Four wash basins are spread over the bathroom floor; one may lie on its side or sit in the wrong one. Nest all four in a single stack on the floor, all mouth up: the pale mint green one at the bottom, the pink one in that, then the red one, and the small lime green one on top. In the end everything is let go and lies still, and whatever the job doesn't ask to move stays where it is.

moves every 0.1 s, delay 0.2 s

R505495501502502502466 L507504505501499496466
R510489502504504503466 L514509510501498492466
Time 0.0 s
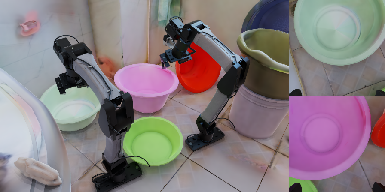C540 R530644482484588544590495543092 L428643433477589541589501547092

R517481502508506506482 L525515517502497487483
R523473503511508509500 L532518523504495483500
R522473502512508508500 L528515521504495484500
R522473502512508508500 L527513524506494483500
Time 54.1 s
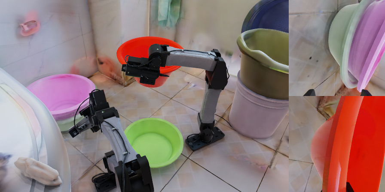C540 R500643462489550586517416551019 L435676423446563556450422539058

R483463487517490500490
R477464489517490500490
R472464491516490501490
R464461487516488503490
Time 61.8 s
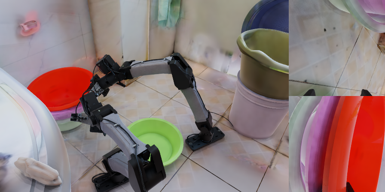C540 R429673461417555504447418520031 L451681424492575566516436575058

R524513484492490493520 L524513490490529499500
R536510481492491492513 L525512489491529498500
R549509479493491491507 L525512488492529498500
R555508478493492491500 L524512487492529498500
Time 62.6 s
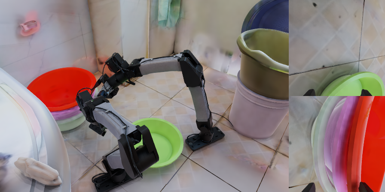C540 R445671460419559502443421522057 L459686423518585550558450564058

R529479505499497503500 L521507486493519495500
R530482508499498502500 L522507487493519494500
R529480512499499503500 L522507486493519494500
R526478514500500503500 L521506485493519494500
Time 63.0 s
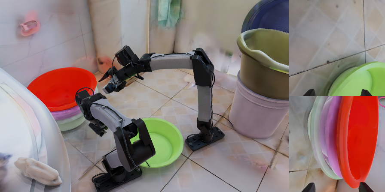C540 R452661466416554508449417522057 L460688422523587543570454555058

R523478515500500504500 L521506484492519494500
R517487506 L519504485493514494500
R515482507500498503500 L518503485493514494500
R514475510501499504500 L518504483492515495500
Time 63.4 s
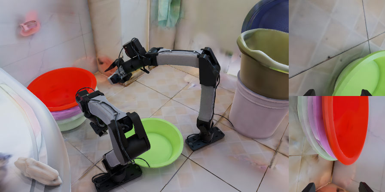C540 R458655474415550516454414523057 L463689421529589535578456544058

R516466517502501506500 L518506482490517495500
R513469511502499506500 L517505483491513494500
R514468511503500506500 L516505482490513495500
R514469512503500505500 L516505480490514495500
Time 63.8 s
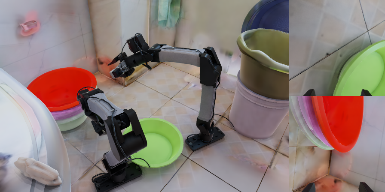C540 R461649482414546523459412524057 L464690420533590529584458534058

R515465519504502506500 L517506479489516495500
R513471513503501505500 L515505480490512495500
R514473514503501505500 L515504479490513495500
R514474514503501504500 L515503479490514495500
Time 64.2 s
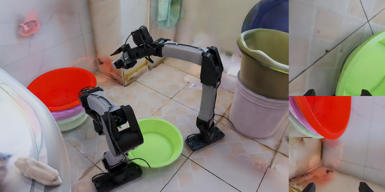C540 R464640490413540530466409523057 L466691419535591522589460523058

R514470517504502505500 L515504479489514495500
R512473514503502505500 L515504479489512495500
R510480510502501503500 L514503478489510495500
R508486508501500502500 L513502479489509494500
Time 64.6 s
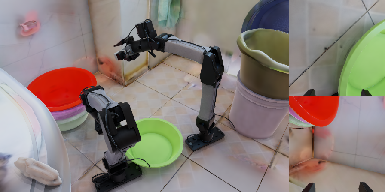C540 R467632497414534537472406521057 L467692419536592515592462512058

R507487507501499502500 L513501479489508494500
R506492506501499502500 L513501479489507494500
R504497504 L513500479490506494500
R503497503500498500500 L513500480490505494500
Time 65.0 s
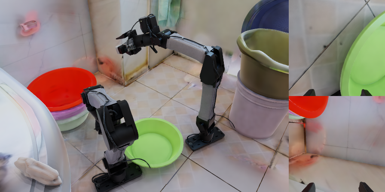C540 R469627500414530541476405519057 L467693418536593511593463506058

R502495503500498501500 L513500480490504494500
R502496503 L513500480489504494500
R501500504499498500500 L512500480489504494500
R500503503 L512500480489503494500
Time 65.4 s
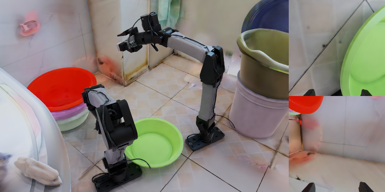C540 R470624502414528543478404518057 L468693418536593509593464502058

R499507501498497499500 L512500480490502494500
R498509500498497498500 L512500480490501493500
R498510499498497498500 L512500480490500493500
R498510499498497498500 L511500482491500494500
